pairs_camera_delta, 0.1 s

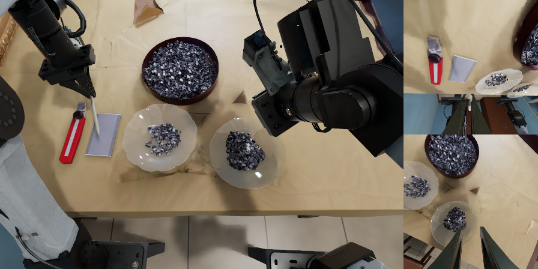R 124 -57 430, -12 -10 99, 84 -54 5, 31. L -252 -95 524, 20 62 76, 95 -32 2, 8. Camera 549, -2 -40 -92

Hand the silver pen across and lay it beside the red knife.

R: position x=+16 y=-4 z=-5 rotation rx=-0.5 ry=-0.1 rz=+3.3 grip=+1 | L: position x=-40 y=+9 z=+9 rotation rx=-1.0 ry=+1.3 rz=+7.1 grip=-6
